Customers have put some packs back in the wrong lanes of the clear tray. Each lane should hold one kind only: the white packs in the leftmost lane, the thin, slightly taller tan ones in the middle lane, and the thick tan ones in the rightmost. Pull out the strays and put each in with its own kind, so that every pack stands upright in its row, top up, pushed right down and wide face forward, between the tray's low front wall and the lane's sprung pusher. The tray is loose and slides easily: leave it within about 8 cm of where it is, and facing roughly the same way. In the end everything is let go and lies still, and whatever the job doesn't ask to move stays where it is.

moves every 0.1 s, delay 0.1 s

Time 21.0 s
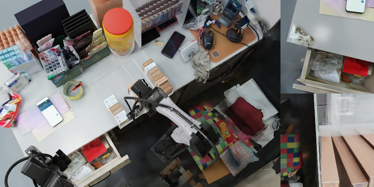C574 R515838329492599511444486582022 L421791263468588534571499570092

R503503499
R500492500500500500500
R496481501501499502500
R493470506500499502500
R489462512500499502500
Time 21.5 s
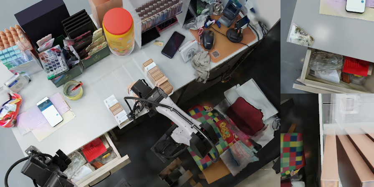C574 R516837329494599510444488582022 L421791263468588534571499570092

R481470523499499501500
R475481531497499500500
R472489536495499498500
R473492536495499498500
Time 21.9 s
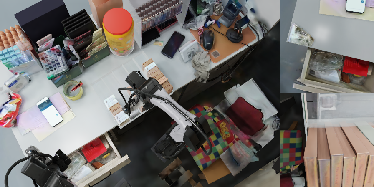C574 R511830335497600507444493583022 L421791263468588534571499570092

R479492527497499501500
R483494523497499501484
R484495521497499502484
R482497522497499502494
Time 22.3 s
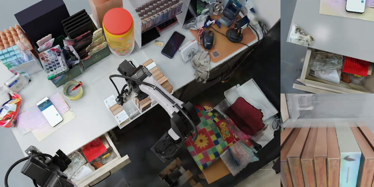C574 R506830343502600502444499583008 L421791263468588534571499570092

R487497515498498502500
R490499510499498503500
R493501507499499503500
R494503506499499503500
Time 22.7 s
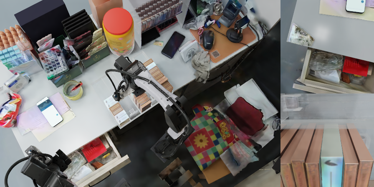C574 R503832347504600500444502583002 L421791263468588534571499570092

R494505506499499503500
R495506504499499503500
R498509502498499502500
R499506501
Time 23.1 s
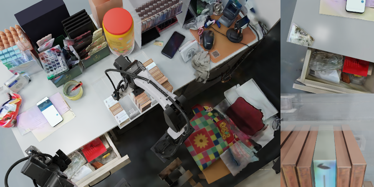C574 R502833348502600501444501583002 L421791263468588534571499570092

R498501501
R498500502
R497500502
R497499502
R497499502
R497499502
R497499502
R497499502
R497499502
R497499502
R497499502
R497499502
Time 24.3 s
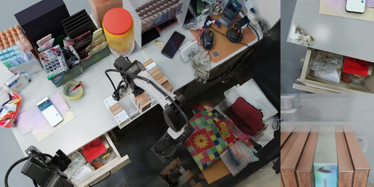C574 R502834348503600500444501583002 L421791263468588534571499570092

R497498502
R497497503
R497496503
R497496503
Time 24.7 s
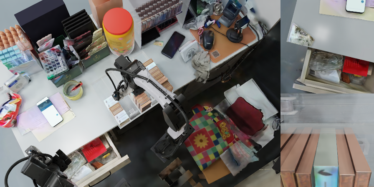C574 R502835348502600498443503582002 L421791263468588534571499570092

R497496503
R497496503
R497496503
R498497503
R499498502
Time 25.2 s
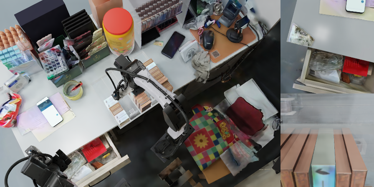C574 R502834348501600499443502582002 L421791263468588534571499570092

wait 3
R500504500
R500507499
R502510497
R503512496
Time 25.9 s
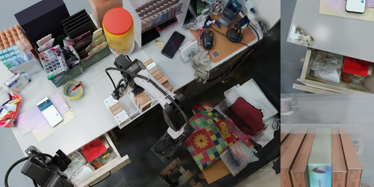C574 R501834349500600500443499582002 L421791263468588534571499570092

R505512494
R505512494
R505512494
R505510494
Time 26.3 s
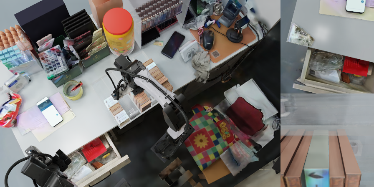C574 R501836349500600500443500582002 L421791263468588534571499570092

R504506495
R504505495
R504505495
R504505495
R504505495
R504505495
R504505495
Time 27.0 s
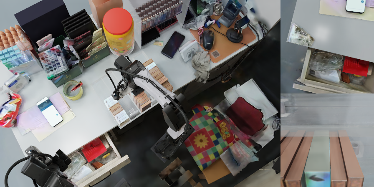C574 R501836349500600500443500582002 L421791263468588534571499570092

R502503497
hold
hold
hold
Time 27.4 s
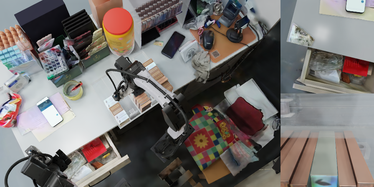C574 R502837348501600498443502582002 L421791263468588534571499570092

R500500500501500500538
R500500500501500500538
R500500500501500500518
hold
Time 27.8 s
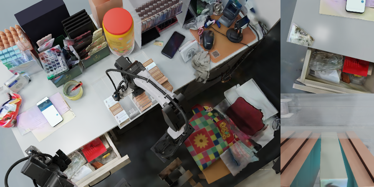C574 R502838348501600499443502582039 L421791263468588534571499570092

hold
hold
R501504499
R502508500
R503508501
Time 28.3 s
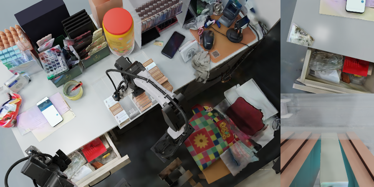C574 R502839348501600499443501582040 L421791263468588534571499570092

R503506500
R503506500
R503507500
R503507500
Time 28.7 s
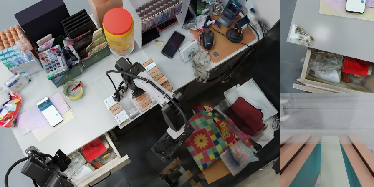C574 R502841348501600499443501582040 L421791263468588534571499570092

R502503501
R502499501
R502498501
R501498502
R501498502
R501498502
R501498502
R501498502
R501498502
R501498502
R501498502
R500498502
R500498502
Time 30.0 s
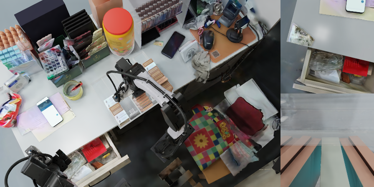C574 R502842348500600499443501582040 L421791263468588534571499570092

R500499502
R500499502
R500499502
R500499502
R500499502
R500499502
R499499502
R499499502
R499500502
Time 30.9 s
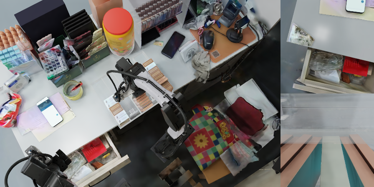C574 R502842348501600499443501582040 L421791263468588534571499570092

R499500502
R499500502
R499500502
R499500502
R498500502
R498500501501500501460
R498500501501500501460
R499501501500500500477
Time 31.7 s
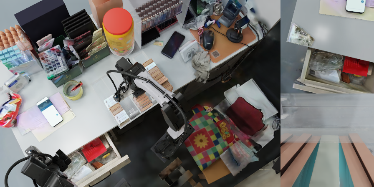C574 R502842348501600499443501582024 L421791263468588534571499570092

R499501500500500500477
R498500501501500501477
R498490502501500502490
R498480502502500503490
R497471503502500504490
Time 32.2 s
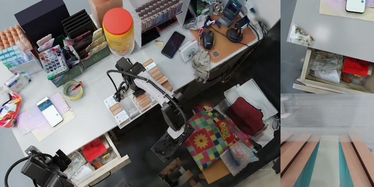C574 R503841348502600499443502582024 L421791263468588534571499570092

R495467503503500504490
R495470503503500504490
R495476502503500504490
R495488501503500503490
